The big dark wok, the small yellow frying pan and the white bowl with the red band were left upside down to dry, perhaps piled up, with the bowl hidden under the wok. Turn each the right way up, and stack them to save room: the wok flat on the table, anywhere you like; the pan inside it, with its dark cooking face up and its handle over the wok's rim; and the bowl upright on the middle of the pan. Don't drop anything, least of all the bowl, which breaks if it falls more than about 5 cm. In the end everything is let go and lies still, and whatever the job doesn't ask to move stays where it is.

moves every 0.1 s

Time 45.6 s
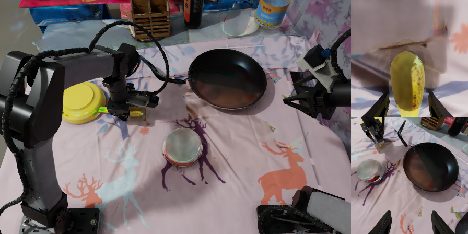C561 R568623336439565545559500581055 L457678353498600500493500400054

L500499501
L500499501
hold
hold
hold
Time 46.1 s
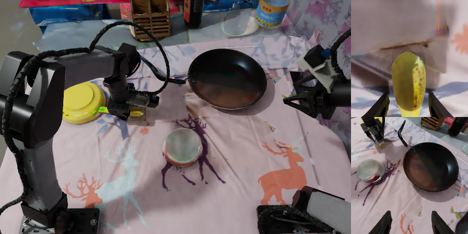C561 R568623336439565545559500581055 L457678354498600501493501400054

R499500501498502502500 L500499500500500500460
R498499502496503503500 L500498500500500500460
R497497504493504505500 L500498500500500500464
R496497504491505506500 L500499501500500500471
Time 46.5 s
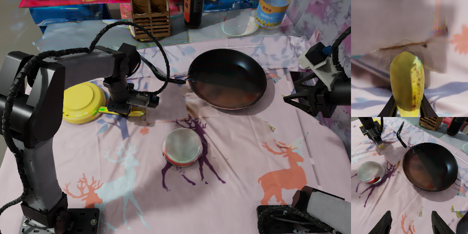C561 R568622337439565545561502579055 L457678353498600500493500400030

R494498505488506507500 L500498501500500500471
R492500504486507508500 L500498501500500500471
R492499505485508508500 L500488501
R493499505484508508500 L500477501
